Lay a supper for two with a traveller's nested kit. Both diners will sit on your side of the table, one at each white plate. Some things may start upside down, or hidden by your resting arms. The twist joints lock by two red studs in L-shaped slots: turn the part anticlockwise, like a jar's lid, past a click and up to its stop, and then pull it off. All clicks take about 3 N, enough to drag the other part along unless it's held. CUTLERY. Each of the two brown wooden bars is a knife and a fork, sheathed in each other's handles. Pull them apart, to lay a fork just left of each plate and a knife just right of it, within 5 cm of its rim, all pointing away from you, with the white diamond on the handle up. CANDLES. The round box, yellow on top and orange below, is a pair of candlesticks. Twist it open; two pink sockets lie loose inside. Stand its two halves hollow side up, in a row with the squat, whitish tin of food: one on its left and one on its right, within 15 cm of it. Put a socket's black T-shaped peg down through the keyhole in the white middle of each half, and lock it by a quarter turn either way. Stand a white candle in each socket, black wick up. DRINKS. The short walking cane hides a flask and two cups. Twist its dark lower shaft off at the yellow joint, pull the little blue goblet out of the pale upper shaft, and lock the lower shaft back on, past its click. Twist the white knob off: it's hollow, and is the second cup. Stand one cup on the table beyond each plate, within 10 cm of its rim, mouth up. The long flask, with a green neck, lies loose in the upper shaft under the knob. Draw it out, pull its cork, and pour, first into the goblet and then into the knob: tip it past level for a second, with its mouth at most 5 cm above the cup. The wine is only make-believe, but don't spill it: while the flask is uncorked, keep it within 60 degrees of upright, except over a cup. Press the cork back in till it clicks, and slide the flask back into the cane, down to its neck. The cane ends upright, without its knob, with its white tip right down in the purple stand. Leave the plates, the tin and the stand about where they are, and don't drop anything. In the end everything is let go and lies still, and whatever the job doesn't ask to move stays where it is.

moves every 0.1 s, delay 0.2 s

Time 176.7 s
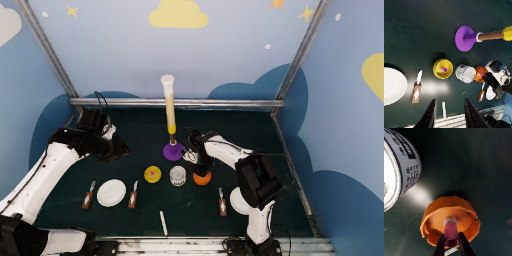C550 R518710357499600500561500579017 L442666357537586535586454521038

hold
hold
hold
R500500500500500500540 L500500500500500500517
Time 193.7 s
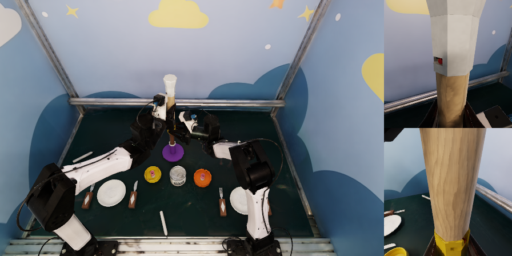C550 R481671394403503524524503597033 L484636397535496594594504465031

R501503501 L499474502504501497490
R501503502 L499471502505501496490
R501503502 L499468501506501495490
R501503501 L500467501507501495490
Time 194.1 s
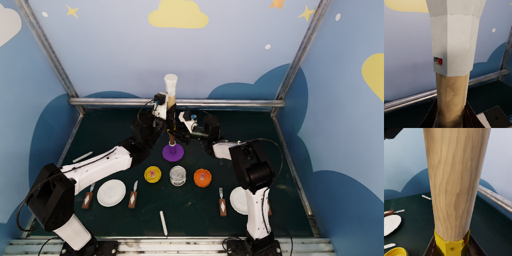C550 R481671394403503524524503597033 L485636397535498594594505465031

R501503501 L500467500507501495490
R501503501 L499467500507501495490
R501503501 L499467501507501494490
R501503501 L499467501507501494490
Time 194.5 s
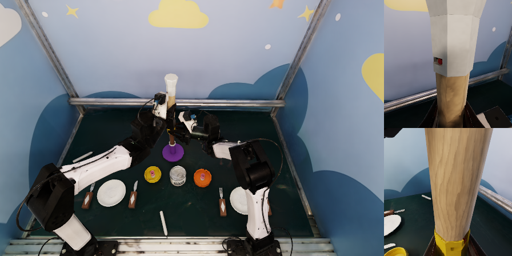C550 R481671394403504524524503597033 L485636397535499594593505465031

R501503501 L499467500508501494490
R501503501 L500469499507501495490
R501502500 L500475499506501495490
R501503499 L500480499505501495490
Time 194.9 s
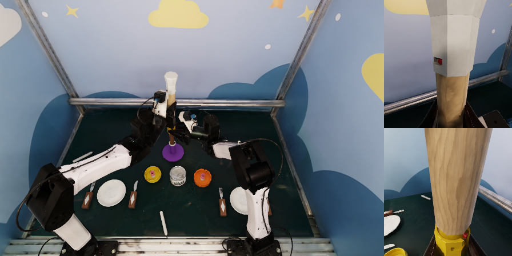C550 R481671395403504525525503597033 L485634398536497593593505465031

R500503498 L499485498504500496490
R500502498 L498492499503500497490
R500503498 L499496500
R500503498 L499497500
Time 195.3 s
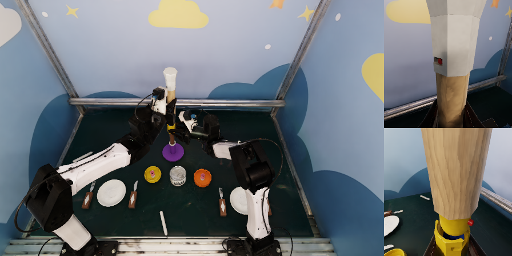C550 R481671395403504526526503597033 L485629397536493593593504464031

R500502498 L499498500
R500502497
R500502497
R500502497
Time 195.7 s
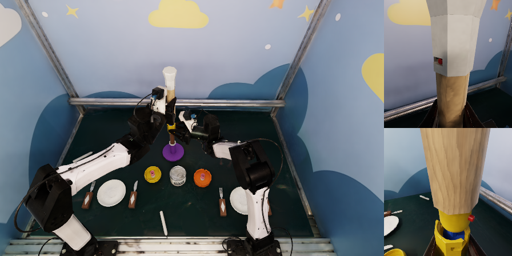C550 R481671395404504526527503596033 L485628397536492593593503464031

R499503497 L500502500
R499502497 L500503500
R499502497 L500503500
R499502497 L500503500
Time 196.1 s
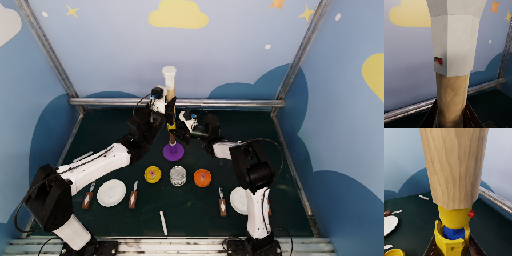C550 R481671395404504527527503596033 L485628397536491593593503464031

R499502498 L500503501
R499502498 L500503501
R499502498 L500494501
R499502498 L500485501
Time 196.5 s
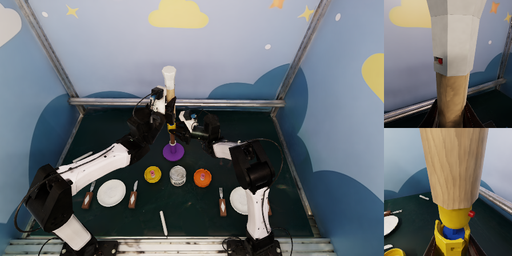C550 R481671395404504526527503596033 L485628397536490593593503464031

R499502498 L500472501
R499502498 L500458501
R499502498 L500464500
R499502499 L500484500497500504490
R499502499 L501512502493499508490
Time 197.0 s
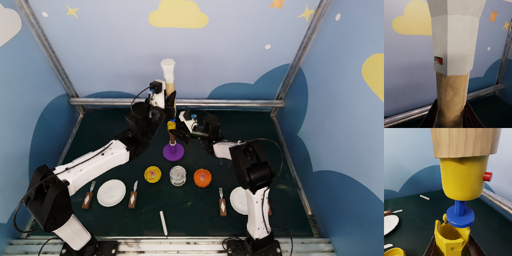C550 R481671395403504525526502597033 L485614397536483592593499464031

L503525505491499510490
L503525506491499509490
L503523505492499509490
L503521505492499508490
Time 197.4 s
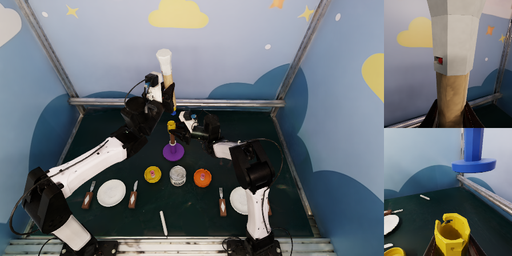C550 R481671395403504525526502597033 L484611396536482592593498464031

L502518504494499507490
R500502499 L502514504495499506490
R500502500 L501511503497499504490
L501508503498499503490
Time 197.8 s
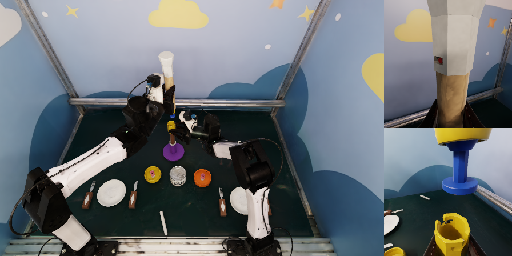C550 R481671395403504525526502597033 L485615397536488592593501464031

L501505502
L501503502
L501502502
R499502499 L500501502
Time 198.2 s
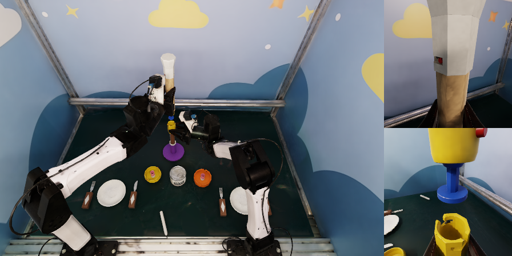C550 R481671395403504525525502597033 L485616397536491593593503464031

hold
hold
hold
hold
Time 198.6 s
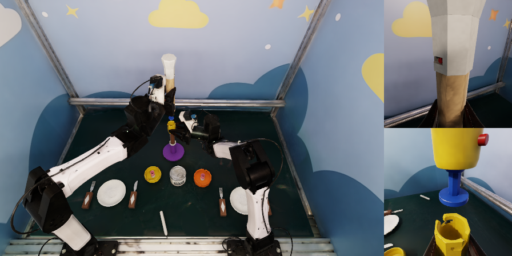C550 R481671395403504525525502597033 L485617397536491593593503464031

R500502500499501499522
R500502500499501499521
R499498500500501500515
R499474502509501504500
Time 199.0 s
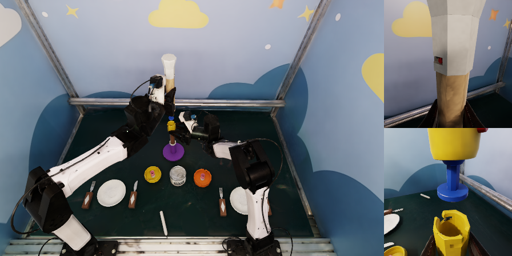C550 R481679394404510525526510596053 L485617397536491593593503464031

R498459503514501506500
R499459504515501506500
R503460502514500506500 L500493498499502498490
R507463500512500505500 L500487496498503497490
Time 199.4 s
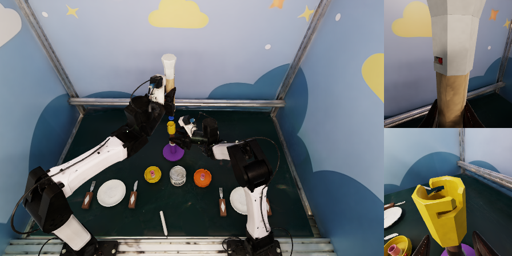C550 R482682394404512525527513596053 L485617397536491593593503464031

R517470496510499504500 L500489489494509494490
R527479492507499503500 L500496483489515492490
R532487480499497501500 L500503477485520491490
R530490470492494500500 L499501470483522489490
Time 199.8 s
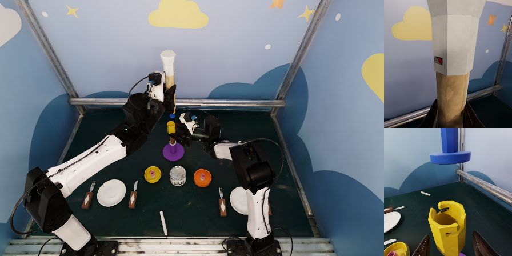C550 R485673394404507527527506596053 L486614397540492591591498460031

R521488460486492499500 L500498466483523488490
R515488456481491499500 L502500464483524489490
R512490453477491499500 L502504466483523489490
R510492452474491499500 L501507467483523489490
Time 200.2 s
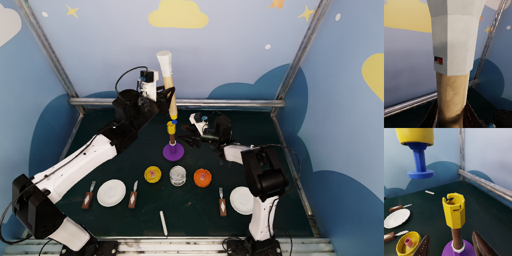C550 R493668386403509523524513596053 L485612391556497583581482445031

R508499464478493499500 L501509473486517492490
R507498464478494498500 L499508473486517492490
R508496462477494498500 L498505472486517491490
R507496463479494498500 L496504474487516492490
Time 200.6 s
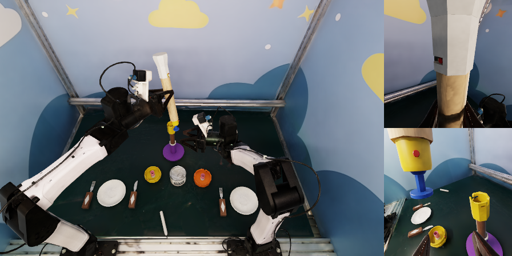C550 R495663376402512516519527594053 L485611385568500574570469436031

R506490460479494499500 L494501472486516491490
R505490458477493499500 L495500470486517490490
R504494462478494499500 L496502472487516491490
R503491460478493499500 L495502471487517491490
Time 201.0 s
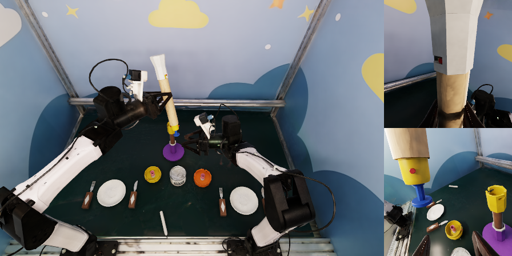C550 R497657367402515511517540590053 L484610381577500564558457431031

R502489459478492499500 L495500470487518490490
R500491464480493500500 L495499473489515491490
R498483462481492500500 L495495471490516490490
R496477462481492501500 L495492469490517489490
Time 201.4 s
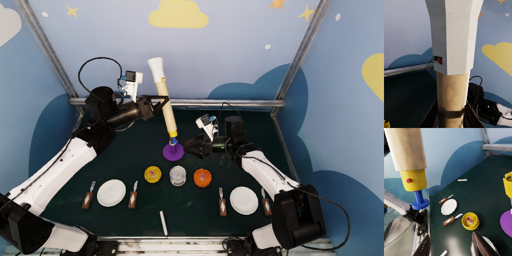C550 R499653356402518505515556581053 L483611375585500552542442430031

R496478467484492501500 L494493473492515491490
R494474467485492502500 L493494473491516490490
R493472466484491501500 L493494471491517490490
R493477471485492501500 L494497474492514491490
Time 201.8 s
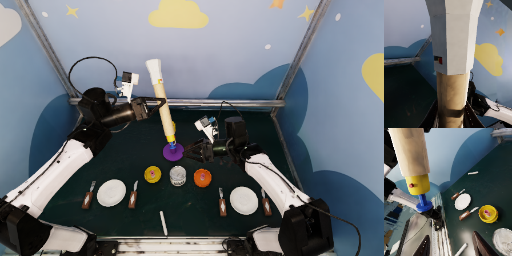C550 R498647348402518499512565575053 L482609371591495542529434430031

R491473470485492501500 L493498475489514491490
R489472468483492502500 L492499475487514491490
R490476473485492501500 L492500479488511493490
R490473473485492501500 L492502479487512492490
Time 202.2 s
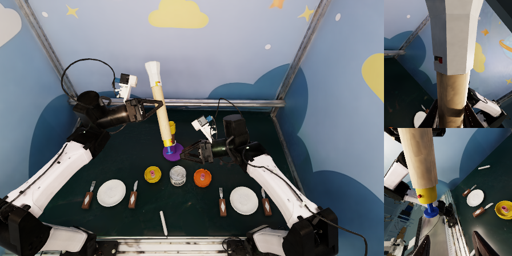C550 R495639339402517491507575566053 L480607365595489529511425434031

R490473475484493501500 L493502478486512492490
R489475474484493501500 L493503479486512492490
R490477476485493501500 L493501480488511493490
R491479481488494501500 L494500482490510494490
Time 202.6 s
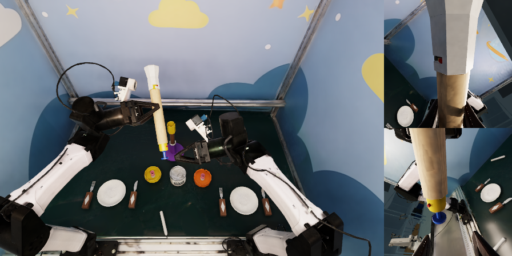C550 R491632332403515484504583556053 L479608361597484520498418443031

R492481485490495501500 L495501485491508495490
R493483487492495501500 L495504489491507496490
R495484489494496502500 L496507493491505497490
R496485491496496502500 L496510496491504498490
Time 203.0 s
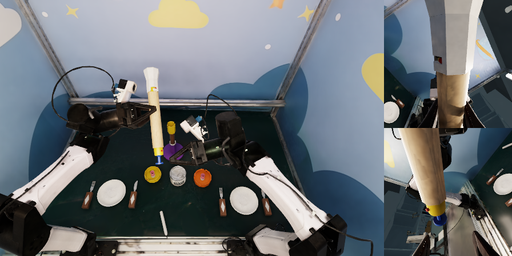C550 R489628328403514479503589546053 L478605356597478512488416447031

R496487492497496502500 L498513500489503499490
R495486491497496502500 L498516504487502500490
R495486491497496502500 L499518506485502500490
R496488492498496502500 L499520508485501500490
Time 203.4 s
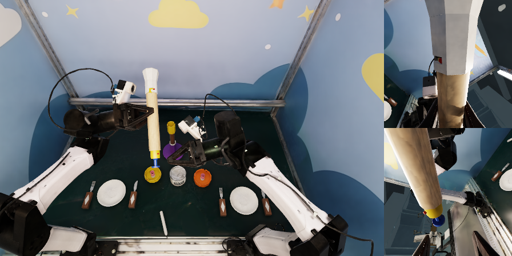C550 R488626326404513477503591541053 L477603353597476507483416448031

R497489495500497502500 L499520509487501501490
R498491496501497502500 L499519510488500501490
R498492497502497502500 L499517510490499501490
R498494497501497502500 L499516509490498501490
